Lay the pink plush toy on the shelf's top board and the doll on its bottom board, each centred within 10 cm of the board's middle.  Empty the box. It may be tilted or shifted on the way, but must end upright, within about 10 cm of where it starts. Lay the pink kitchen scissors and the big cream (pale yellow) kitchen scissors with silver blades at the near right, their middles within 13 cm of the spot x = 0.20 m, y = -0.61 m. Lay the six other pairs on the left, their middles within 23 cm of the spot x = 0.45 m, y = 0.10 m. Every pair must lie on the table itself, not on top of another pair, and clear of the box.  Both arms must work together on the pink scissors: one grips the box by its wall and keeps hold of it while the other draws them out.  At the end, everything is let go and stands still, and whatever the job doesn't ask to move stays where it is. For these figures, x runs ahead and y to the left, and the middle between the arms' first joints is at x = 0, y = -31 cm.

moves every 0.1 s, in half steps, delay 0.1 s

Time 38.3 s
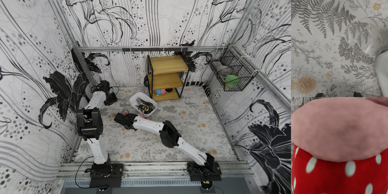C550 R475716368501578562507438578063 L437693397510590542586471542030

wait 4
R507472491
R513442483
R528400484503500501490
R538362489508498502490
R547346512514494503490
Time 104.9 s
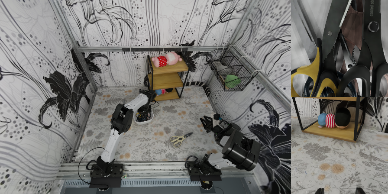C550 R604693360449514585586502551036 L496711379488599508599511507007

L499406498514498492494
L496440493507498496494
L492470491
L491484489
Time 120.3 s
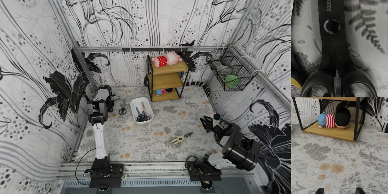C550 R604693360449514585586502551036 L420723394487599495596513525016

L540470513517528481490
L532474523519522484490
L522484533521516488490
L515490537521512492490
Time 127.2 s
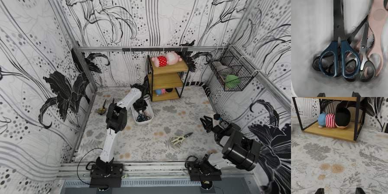C550 R604693360449514585586502551036 L491701376502600494592501539027

L499538494490498503500
L499538494489498504500
L499536494490500503500
L499528494492500502500
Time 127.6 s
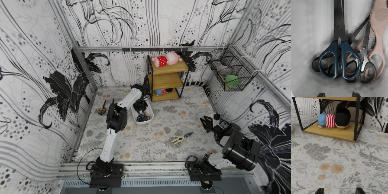C550 R604693360449514585586502551036 L491702376501600493592502539027

L498510497
hold
L501496502
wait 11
L502520499500500496500
L504538495498500492500
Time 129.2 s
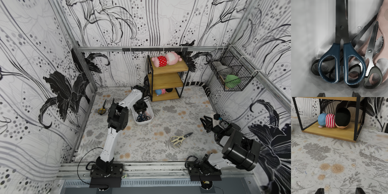C550 R604693360449514585586502551036 L491706376500599489592504540027

L503540493495500491500
L503538493499500494500
L504534500
L502538496
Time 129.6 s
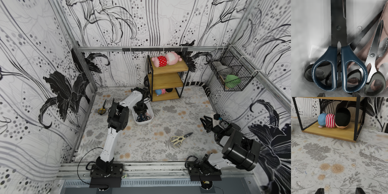C550 R604693360449514585586502551036 L492711374503599487592502540027

L502530499
L503522501
L500522500
L498522497
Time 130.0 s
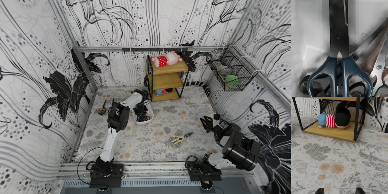C550 R604693360449514585586502551036 L492716374503599487592502540027

L497522495
L499522494
L500516496
L500510496
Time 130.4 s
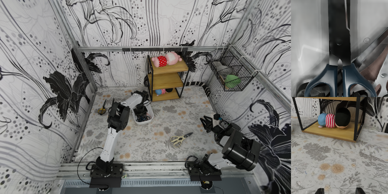C550 R604693360449514585586502551036 L492719374504599488592501540027

L499508494
L498508492
L498508492
L498508492
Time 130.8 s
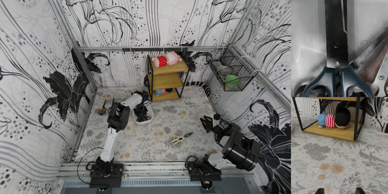C550 R604693360449514585586502551036 L492719375504599489592501540027

L498506492
L499502494
L499502494
L499502494
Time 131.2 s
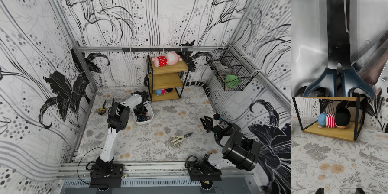C550 R604693360449514585586502551036 L492719374504599489592501540027

L497502495
L497502495
L500502496
L500502496
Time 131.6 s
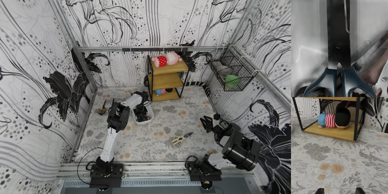C550 R604693360449514585586502551036 L492719374504599489592501540027

L498502497496500500474
L498502497496500500474
L498500497498500501485
L499500498498500501485
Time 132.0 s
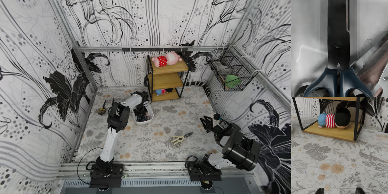C550 R604693360449514585586502551036 L492720374504599488592501540016

L499502498498500501485
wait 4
L500474500504500500490
L501446502510500497490
L502408503518500494490
L503370505524500490490
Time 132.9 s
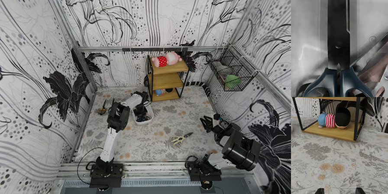C550 R604693360449514585586502551036 L491719373503599487592502540016

L473356514527504491490
L442360516525508492490
L417402512520510495490
L398440509516512500490
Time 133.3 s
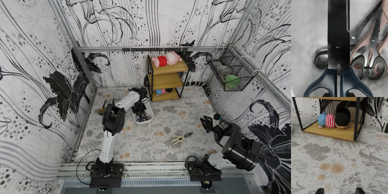C550 R604693360449514585586502551036 L488703371506599492593497538016

L394466502513514502490
L425474503513514502490
L431476501516516500490
L426476500519518500490
